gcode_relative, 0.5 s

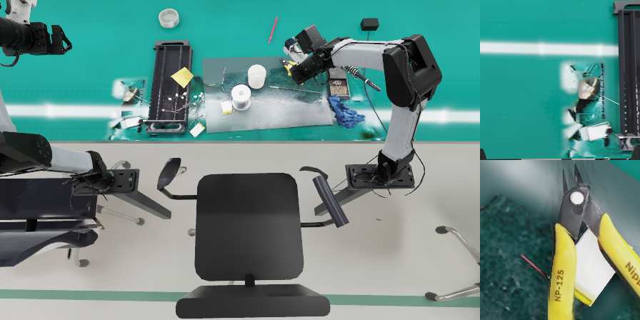R 379 -204 28, 34 22 -92, 54 -84 0, 16. L 279 489 320, 50 -1 -86, -1 -100 1, 95. Camera -240 3 897, 33 0 -95, -2 -100 -1

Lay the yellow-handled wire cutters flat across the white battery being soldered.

T1 G91 G1 X-2.9 Y-5.3 Z-10.9 A0.0 B0.0 C0.0 S0.0
